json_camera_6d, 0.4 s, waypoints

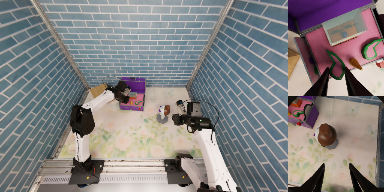R 228 146 669, -14 9 99, 97 -17 15, 59. L -160 42 860, 16 29 94, 91 33 -26, 36. Camera 801, 1 -64 -77
{"right": {"position": [0.228, 0.146, 0.669], "rotation": [-0.180, -0.981, 0.066, 0.974, -0.168, 0.154], "gripper": 0.059}, "left": {"position": [-0.160, 0.042, 0.860], "rotation": [0.383, -0.899, 0.212, 0.910, 0.327, -0.255], "gripper": 0.036}}

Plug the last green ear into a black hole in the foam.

{"right": {"position": [0.228, 0.146, 0.669], "rotation": [-0.180, -0.981, 0.066, 0.974, -0.168, 0.154], "gripper": 0.060}, "left": {"position": [-0.161, 0.042, 0.859], "rotation": [0.382, -0.899, 0.214, 0.911, 0.328, -0.250], "gripper": 0.025}}
